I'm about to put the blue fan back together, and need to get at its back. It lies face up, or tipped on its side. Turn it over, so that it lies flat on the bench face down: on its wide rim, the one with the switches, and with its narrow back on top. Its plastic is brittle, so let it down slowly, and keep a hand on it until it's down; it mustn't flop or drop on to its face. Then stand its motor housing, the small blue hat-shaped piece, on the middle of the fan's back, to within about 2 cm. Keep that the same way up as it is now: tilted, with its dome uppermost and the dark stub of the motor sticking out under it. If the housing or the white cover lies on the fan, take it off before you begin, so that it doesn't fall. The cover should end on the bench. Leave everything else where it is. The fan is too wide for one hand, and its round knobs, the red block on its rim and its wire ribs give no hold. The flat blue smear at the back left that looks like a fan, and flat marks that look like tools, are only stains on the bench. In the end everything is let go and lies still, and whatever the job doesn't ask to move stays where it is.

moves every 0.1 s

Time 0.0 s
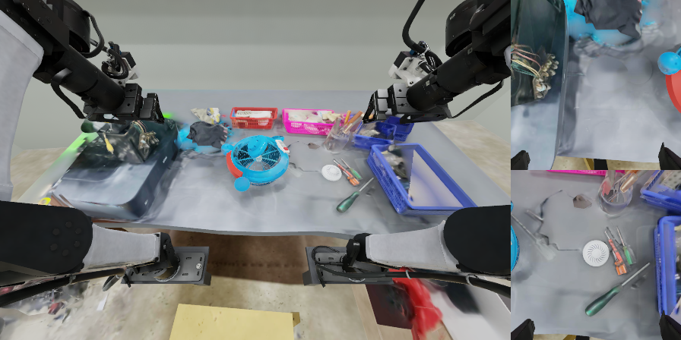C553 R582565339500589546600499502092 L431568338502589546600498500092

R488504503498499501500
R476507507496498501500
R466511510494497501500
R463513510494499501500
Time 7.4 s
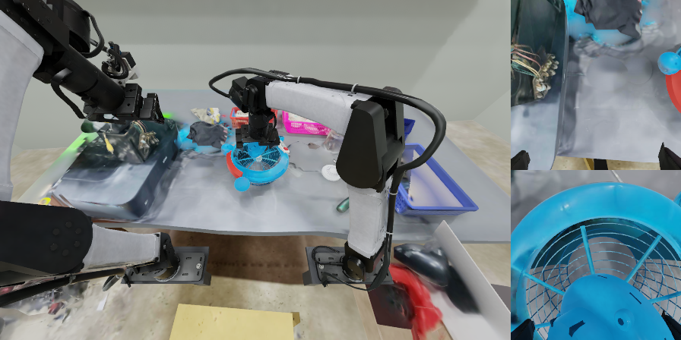C553 R502608357497597526599500513092 L431568338502589546600498500092

R501500499500500500468
R500500499500500500468
R500499499500500500485
R499499500500500500492
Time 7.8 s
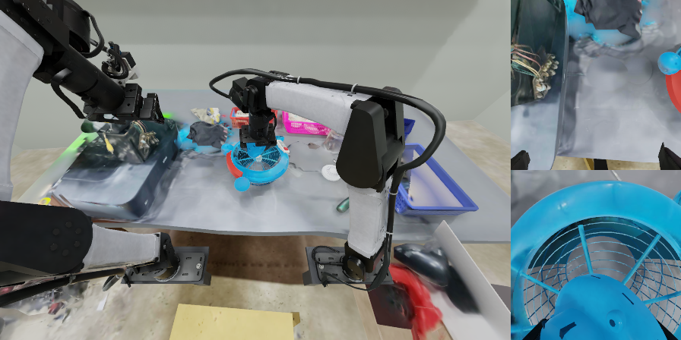C553 R503609357497597525599499513070 L431568338502589546600498500092

R499499500500500500491
R499498500500500500491
hold
R498498501
R498498501
R498498501
R499498501
R499498501
R499498501
R499498501
R499498501
R499498501
R499499501
R499499501
hold
R500494501502500501490 L504504501498497497468
R499490502503499502490 L508508502497495494468
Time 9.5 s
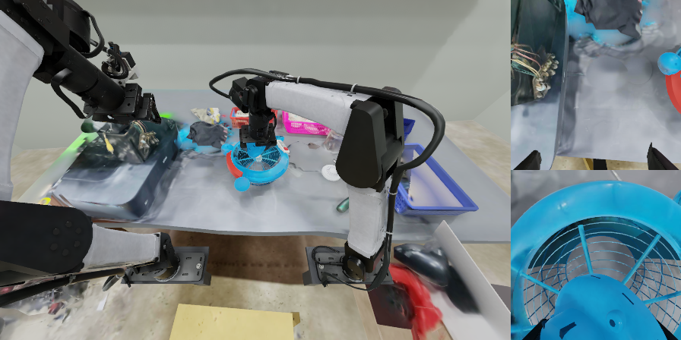C553 R503609357497597525599499513070 L431568338502589546600497501068

R500483501504499503490 L515514504494490489485
R500477500506499505490 L521519505492486485500
R502471498507499505490 L524523507490483482500
R505466496509499506490 L526523507490481481500
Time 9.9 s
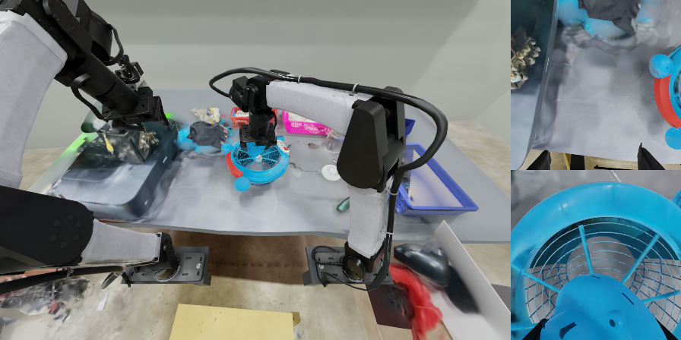C553 R503607357496596526599500513070 L436573340508592539598486514060

R510464492509499506490 L527522507490481480500
R515468488508499505490 L528520506489480480500
R521476483506499503490 L528520507489480481500
R524482480504499501490 L529520507488480481500
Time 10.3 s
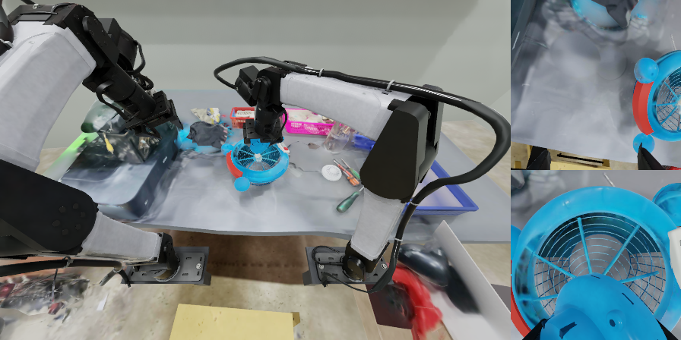C553 R506600353492595531599504514070 L444580342516594531590473534060

R530487476 L529520506488479481500
R533490474502500499490 L529520506487479481500
R536494472502500498490 L529519505487480482500
R537497471501500498490 L529519505487480482500
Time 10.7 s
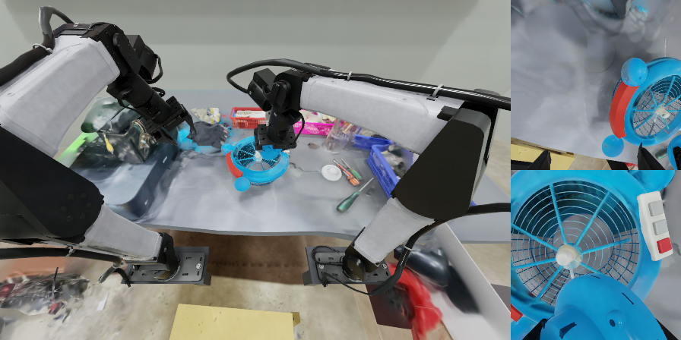C553 R515599344494595530599502513070 L451586344526593525576465554060

R529498479 L522514503490485487500
R529501480502500498490 L522513502490485487500
R532506476501500497490 L523513504489485486500
R528505479 L520512502490488488500
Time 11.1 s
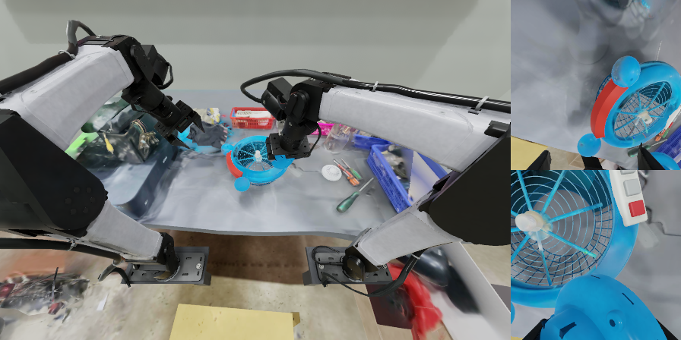C553 R524601337497596528599500513070 L457590346533592521563462568060

R528505480502501498490 L522514502488487487500
R531509477501501498490 L524514503488485487500
R527509481 L521512502490488488500
R526512482 L522513502488486487500
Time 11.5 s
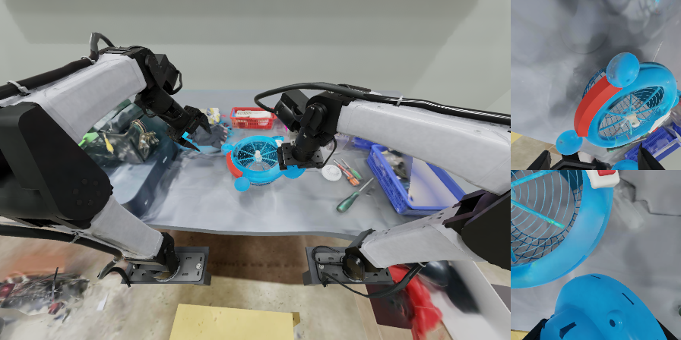C553 R532603330499596527599498511070 L462594348539590518550463578060

R527516480501499499490 L524514503487485486500
R523514483 L520512501489488489500
R520515484 L522513500487487488500
R520520483501499499490 L524513502486486487500
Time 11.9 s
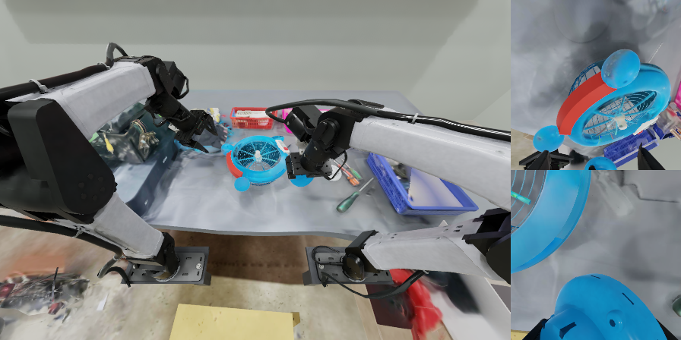C553 R537607326500596526599497511070 L467597349545588516538465586060

R522527480 L528516503484484484500
R520529482500499500490 L529518503482482483500
R516530486 L529516502480482483500
R513530488499498501490 L530514502479482483500
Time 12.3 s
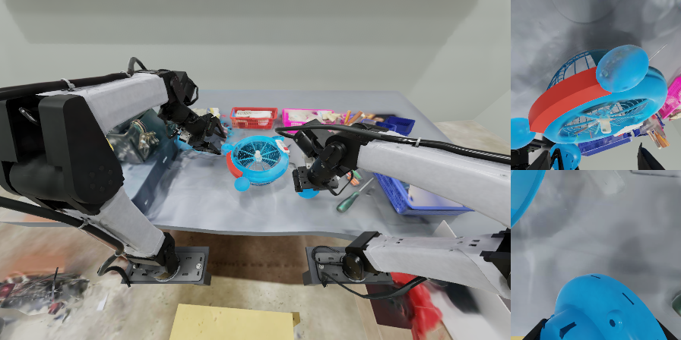C553 R544617321501597525599496511070 L475602353555582513516475595060

R509531490500498502490 L530514502479482483500
R506532491500498503490 L529514501479483483500
R504522492500498502490 L521510497483488487500
R503520493 L519509496484490489500
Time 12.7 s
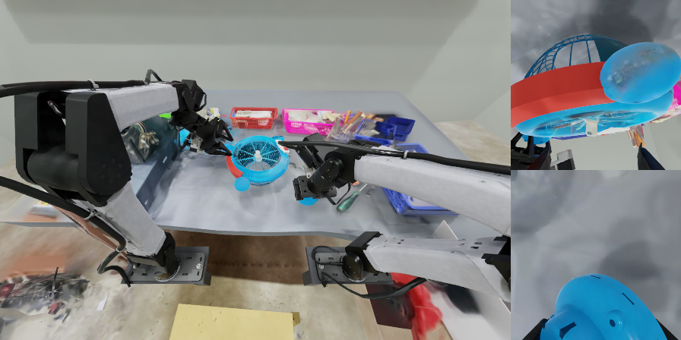C553 R545625320499597525599498511070 L482606355564576510499488599060

R502519496500498502490 L517507498486491490500
R503522495 L517508498487492490500
R504520493 L514507496489494492500
R504518493 L510505495491497494500
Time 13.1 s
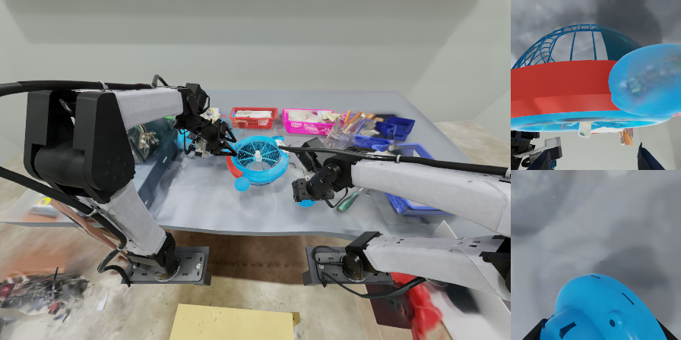C553 R545629320497597526599500512070 L485608356568573509490496599060

R503516494 L507503495494499496500
R503517494 L506503496495500496500
R504517493 L506502496496500497500
R504517493 L505502496497500497500
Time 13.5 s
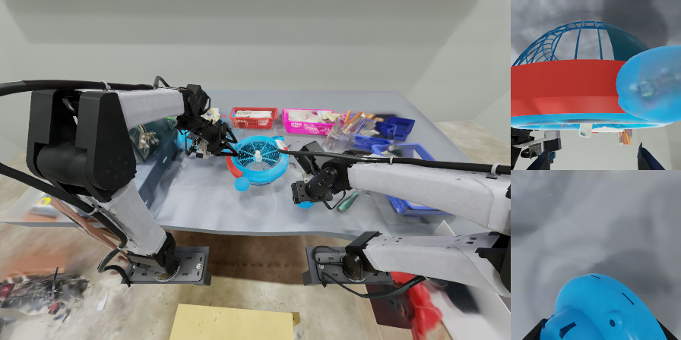C553 R545633320497597526599500512070 L486608355569572508489499599060

R504516493 L504501497498500498500
R504513493 L503501498
R504510493 L502500499
R504508494
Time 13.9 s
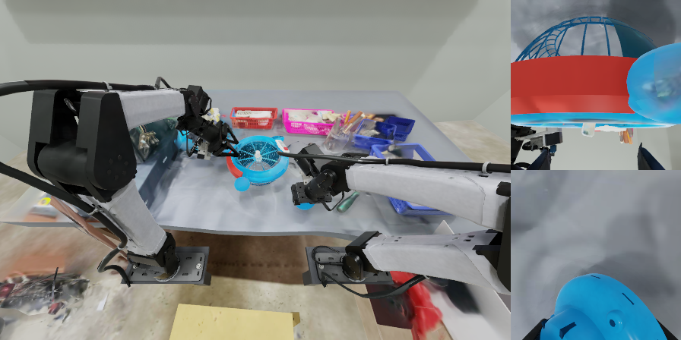C553 R545634320497597525599500512070 L487608355570571507489501599060

R503508494
R503507494
R503508494
R503505495
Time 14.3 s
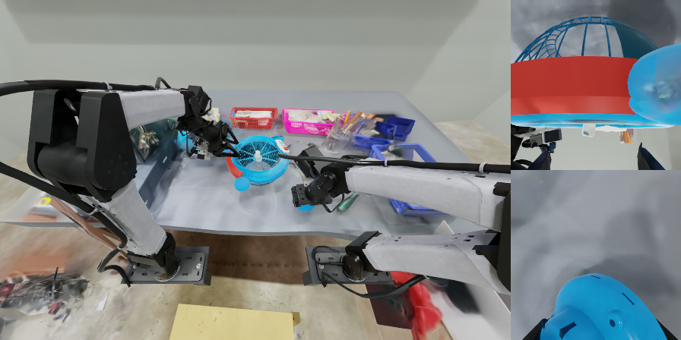C553 R545636319497597524599499513070 L487608354570571507489501599060

R502502497
hold
hold
R499498501
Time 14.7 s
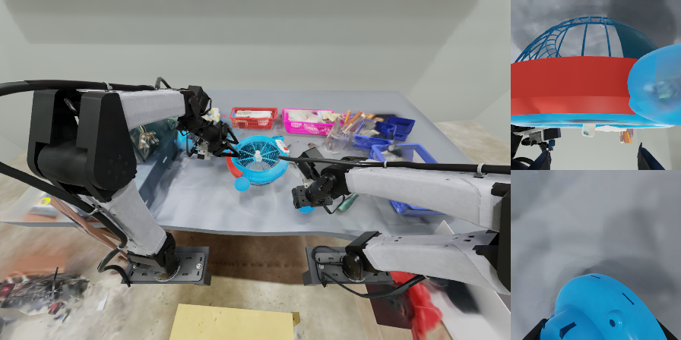C553 R546636318497597524599499513070 L487608355570571507489501599060

R499498501
hold
hold
hold
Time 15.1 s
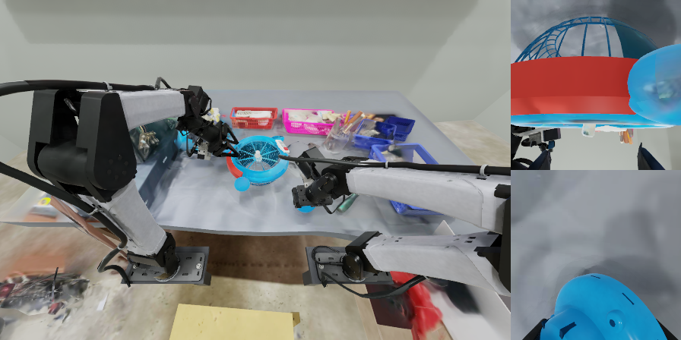C553 R546636319497597525599500513070 L487608354570571507489501599060

hold
R500500500501500500523
R500500500501500500523
R501501499500500500515
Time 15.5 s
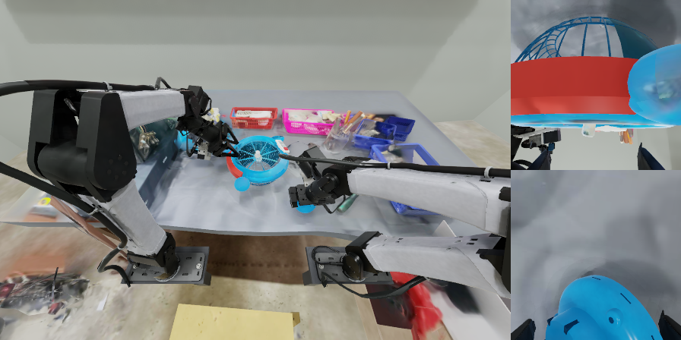C553 R545635319496596526599501513091 L487608354570571507489501599060

R502503498
R501503498
R501502498
R502491495498499499500
R502480491
R500459490499498501500
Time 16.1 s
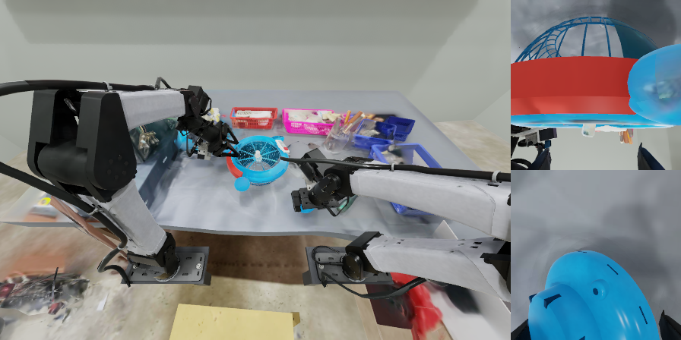C553 R548636315499598521599498513091 L487608354570571507489501599060

R495439496503497505500
R490429501505496509500
R488428501505495510500
R485430506505492513460
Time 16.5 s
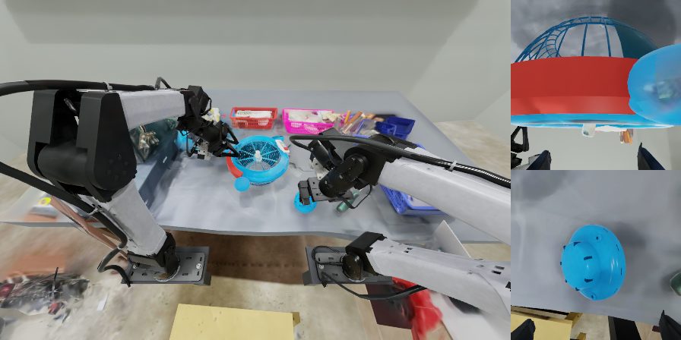C553 R548614311494598521599502516081 L487608354570571507489501599060

R482431511505490516460
R481442520503488520460
R479453525500485521460
R478470530497482522460
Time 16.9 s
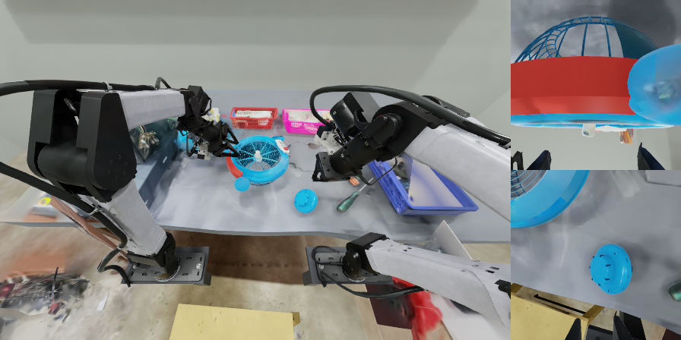C553 R546599317479595523596516521022 L487608354570571507489501599060

R477480534497480523479
R477486537499480524500
R476487541502480525500
R480486529503484519500
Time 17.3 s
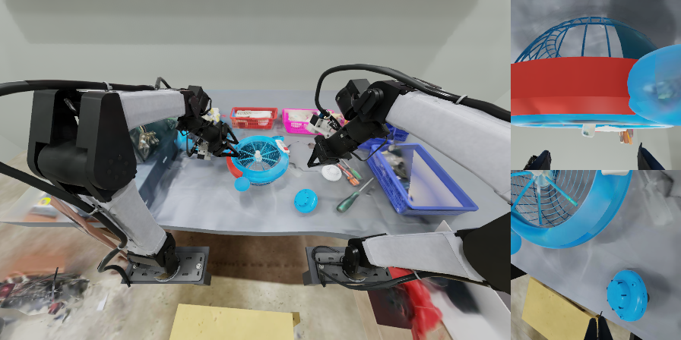C553 R541598330456589511586539532000 L487608355570571507489501599060

R481488530504485519500
R482489537505485521500
R486491531505488518500
R486494532505488519500
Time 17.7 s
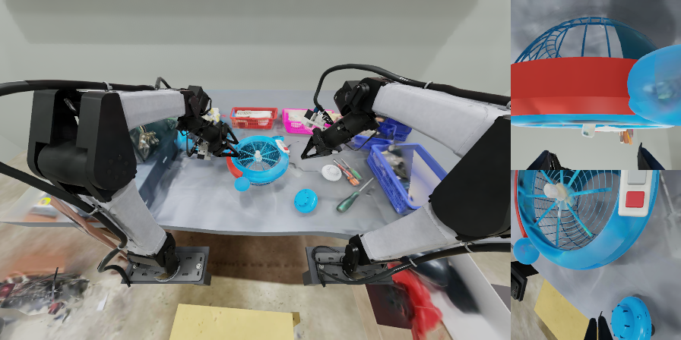C553 R538600338443582505577551539000 L487608355570571507489501599060

R486492535507489520500
R488492533506491518500
R488494528505492517500
R489492527507492516500
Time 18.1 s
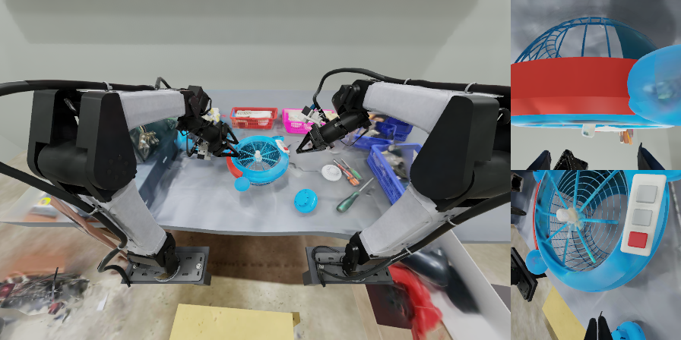C553 R536601347430572501564562546000 L487608355570571507489501599060

R490492527507493516500
R492493524506494514500
R493492521506496512500
R494491519506497511500
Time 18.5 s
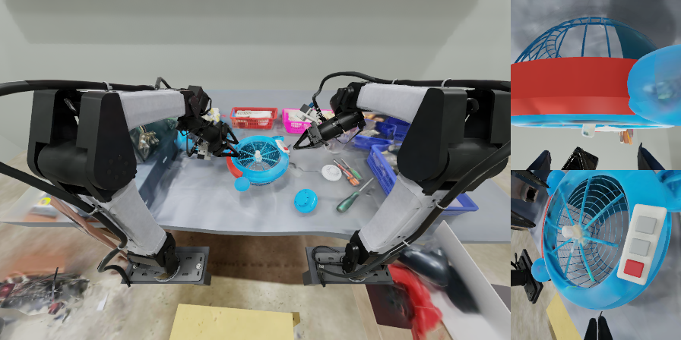C553 R534603352423564499555567550000 L487608355570571507489501599060

R494491517505497510500
R495492517505497509500
R495493517505498509500
R496494516504498509500
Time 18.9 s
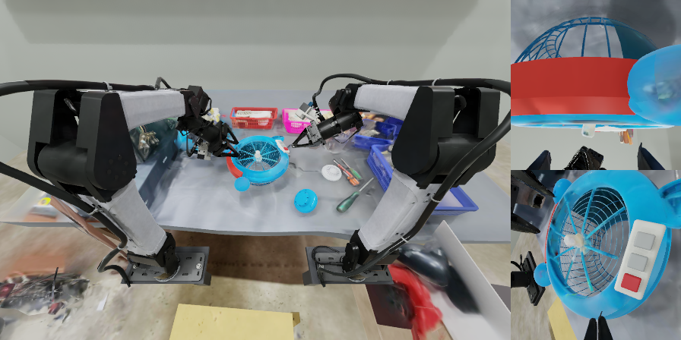C553 R533603355420560499550569552000 L487608355570571507489501599060

R496493515504498508500
R497492513504498507500
R497491510504499505500
R498491509503500504500
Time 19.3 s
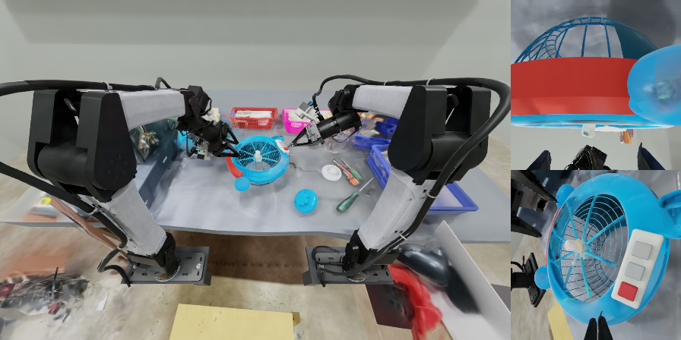C553 R533603357418557498548570554000 L487608355570571507489501599060

R498492508502500504500
R498492508502500504500
R498492508503500504500
R499494506502500503500
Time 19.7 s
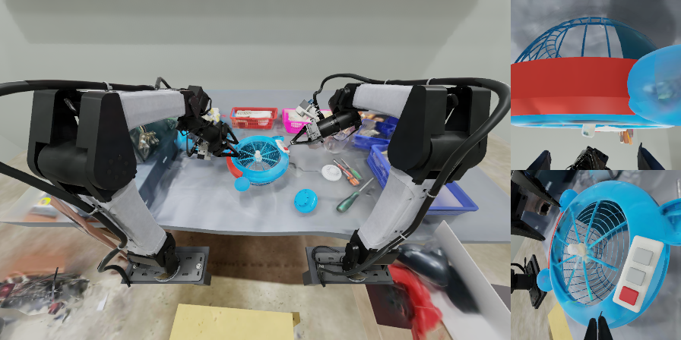C553 R533602358417556499546570555000 L487608355570571507489501599060

R499497504
R500498502
hold
hold
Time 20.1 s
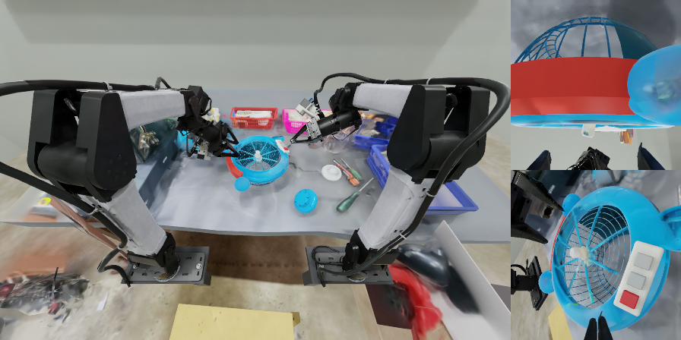C553 R533601359416554500545570555000 L487608355570571507489501599060

hold
hold
L500506500
L499513501
L497520500498499500500
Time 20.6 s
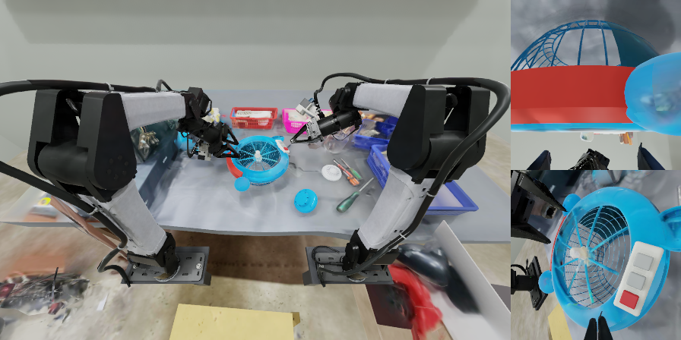C553 R533601359416554500545570555000 L487610355570571507489500599060

L495524499497499502500
L492523498496498504500
L489522498496497506500
L484523496494498507500
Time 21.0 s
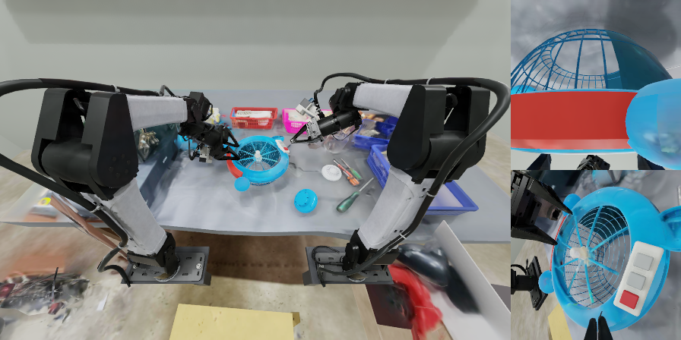C553 R533601359416554500545570555000 L487613355571570508490500599060

L479524494494498507500
L473524493495499507500
L467524492494499506500
L466526492495499506500
